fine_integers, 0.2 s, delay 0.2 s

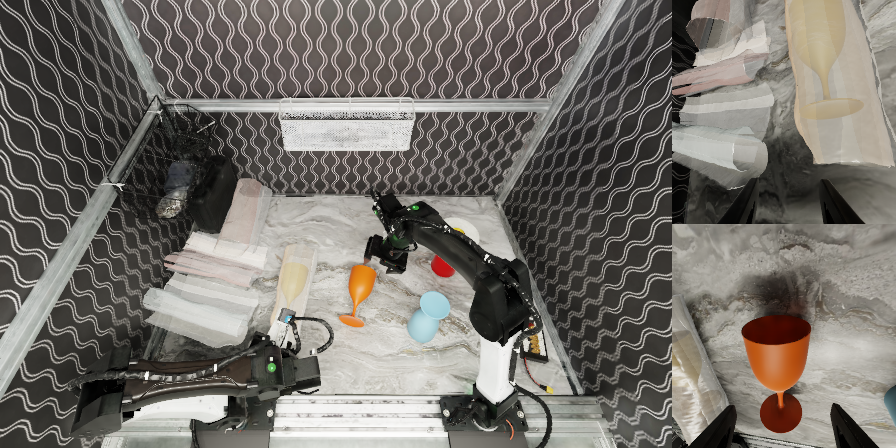R 347 -60 139, 5 28 -96, -27 -92 -28, 69. L 151 226 118, 73 23 -64, -14 -87 -47, 41. Camera -120 56 908, 63 0 -78, 0 -100 0
34672,-6039,13870,-28256,3926,-118,6936,15094,22649,11808,-25002,4437,-10556,4149

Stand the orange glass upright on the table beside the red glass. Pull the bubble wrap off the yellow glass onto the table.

34201,-5643,14367,-28141,3831,52,7026,14340,22671,12337,-24472,3933,-11144,4188
